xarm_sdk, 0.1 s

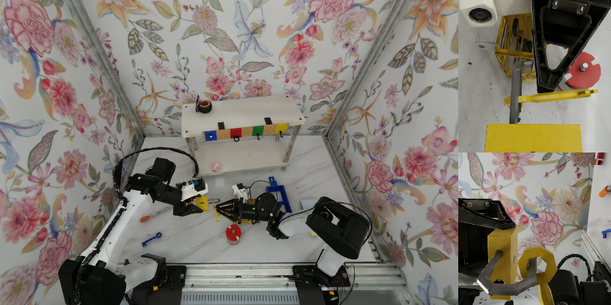R 198 75 171, 11 99 0, -3 0 -100, 27. L 202 147 206, 6 -70 -72, -99 -15 6, 54. Camera -110 31 878, 64 1 -77, 0 -100 -1
right.set_servo_cartesian([198.5, 75.4, 171.1, -90.0, 1.6, -6.3])
right.set_gripper_position(247)
left.set_servo_cartesian([202.0, 147.2, 206.3, 175.3, -44.1, -78.2])
left.set_gripper_position(499)

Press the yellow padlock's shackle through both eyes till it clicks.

right.set_servo_cartesian([190.9, 55.2, 172.2, -89.6, 1.2, -4.9])
right.set_gripper_position(256)
left.set_servo_cartesian([202.0, 147.2, 206.4, 175.3, -44.1, -78.2])
left.set_gripper_position(126)
